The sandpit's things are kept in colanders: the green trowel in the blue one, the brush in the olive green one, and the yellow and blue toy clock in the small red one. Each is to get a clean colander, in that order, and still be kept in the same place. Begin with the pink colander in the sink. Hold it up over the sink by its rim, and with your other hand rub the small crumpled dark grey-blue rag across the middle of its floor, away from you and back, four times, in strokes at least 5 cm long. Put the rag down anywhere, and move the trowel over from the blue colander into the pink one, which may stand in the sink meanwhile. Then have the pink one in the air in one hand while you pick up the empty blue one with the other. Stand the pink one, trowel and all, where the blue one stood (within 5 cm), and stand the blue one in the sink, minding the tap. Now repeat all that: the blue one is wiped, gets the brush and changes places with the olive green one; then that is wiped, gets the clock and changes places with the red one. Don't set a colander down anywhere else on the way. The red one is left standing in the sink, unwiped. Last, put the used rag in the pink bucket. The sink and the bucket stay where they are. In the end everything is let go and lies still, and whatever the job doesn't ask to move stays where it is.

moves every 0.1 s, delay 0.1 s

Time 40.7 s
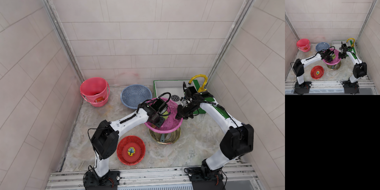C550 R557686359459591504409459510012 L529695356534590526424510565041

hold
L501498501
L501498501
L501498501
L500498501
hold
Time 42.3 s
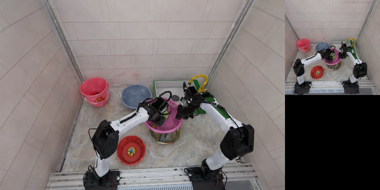C550 R557686359459591504409459510012 L530692357535590527425510565041

L485458496498494501500
L475452501497485499500
L467449505496476497500
L456454509494466495500
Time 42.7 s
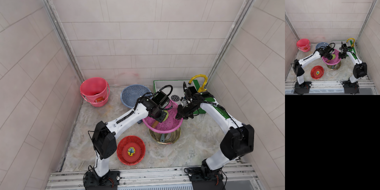C550 R557686359459591504409459510012 L529679357535589529421511561041

L447455513494459492500
L445461514494455489500
L446467514495453486500
L450478515496453484500
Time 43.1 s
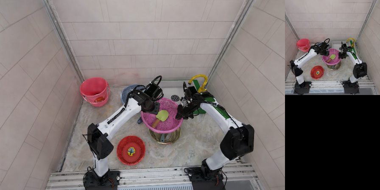C550 R557686359459591504409459510012 L516668363529588537406519528041

L452488516497453483500
L454502516497454481500
L458509519499455479500
L462516522501455476500
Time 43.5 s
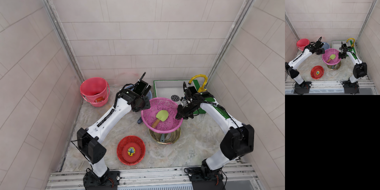C550 R557686359459591504409459510012 L502666367523586545407533484041

L465518524504456474500
L469524526506456472505
L471528528507457471500
L475532530508459471500
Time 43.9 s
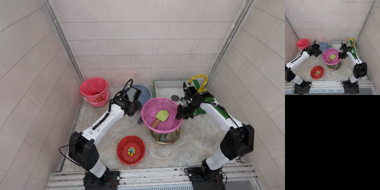C550 R557686359459591504409459510012 L490678371518583552430548447044

L477534532509461471500
L483531533509467474500
L487526534510471476500
L494522534509479482500
